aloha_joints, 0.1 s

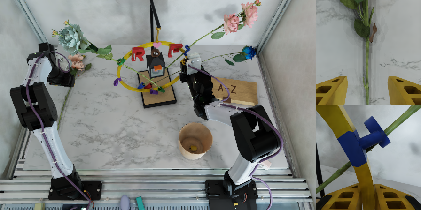R joints 25 99 50 48 11 -6, 477 -139 223, 98 20 -2, 20 -97 12, 10. L joints 16 126 106 -57 3 21, 468 416 67, 24 0 -97, -12 -99 -3, 41. Camera -158 -9 950, 50 -1 -87, -1 -100 1
[0.272, 2.191, 1.843, -0.988, 0.056, 0.367, 0.44, 0.430, 1.721, 0.864, 0.838, 0.200, -0.111, 0.11]

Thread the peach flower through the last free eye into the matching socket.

[0.274, 2.211, 1.864, -1.002, 0.050, 0.380, 0.46, 0.435, 1.723, 0.863, 0.852, 0.224, -0.122, 0.00]
